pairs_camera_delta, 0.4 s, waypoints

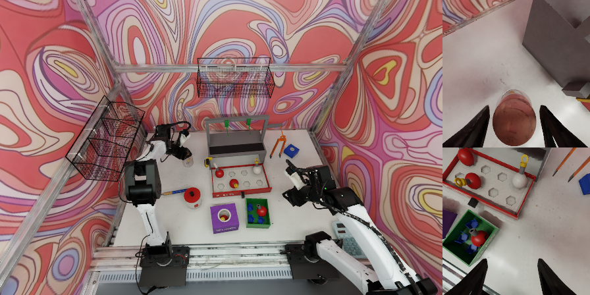R 297 188 774, -28 16 95, 86 -40 32, 64. L -200 25 1002, 40 15 90, 81 40 -43, 66. Camera 891, -1 -64 -77

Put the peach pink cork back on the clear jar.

R: position x=+0 y=-1 z=+0 rotation rx=-0.3 ry=-0.3 rz=+0.0 grip=+1 | L: position x=+0 y=+0 z=+0 rotation rx=+0.1 ry=+0.0 rz=+0.2 grip=-9
